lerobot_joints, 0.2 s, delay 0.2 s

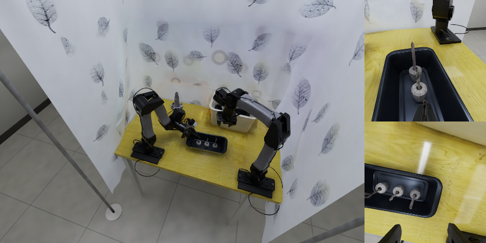R joints 56 90 91 -82 7 40, 184 -90 205, 17 5 -98, 26 -97 0, 57. L joints -36 91 16 44 60 27, 145 50 85, -16 -95 -26, -99 17 0, 4. Camera -570 -74 998, 65 21 -73, 31 -95 0
{"right_j1.pos": 55.5, "right_j2.pos": 90.4, "right_j3.pos": 90.5, "right_j4.pos": -81.7, "right_j5.pos": 7.0, "right_j6.pos": 40.2, "right_grip.pos": 61, "left_j1.pos": -35.9, "left_j2.pos": 90.6, "left_j3.pos": 16.4, "left_j4.pos": 44.4, "left_j5.pos": 60.0, "left_j6.pos": 27.1, "left_grip.pos": 4}

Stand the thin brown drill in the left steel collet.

{"right_j1.pos": 55.5, "right_j2.pos": 90.4, "right_j3.pos": 90.5, "right_j4.pos": -81.7, "right_j5.pos": 7.0, "right_j6.pos": 40.2, "right_grip.pos": 62, "left_j1.pos": -35.1, "left_j2.pos": 90.5, "left_j3.pos": 16.3, "left_j4.pos": 44.3, "left_j5.pos": 61.4, "left_j6.pos": 27.3, "left_grip.pos": 0}
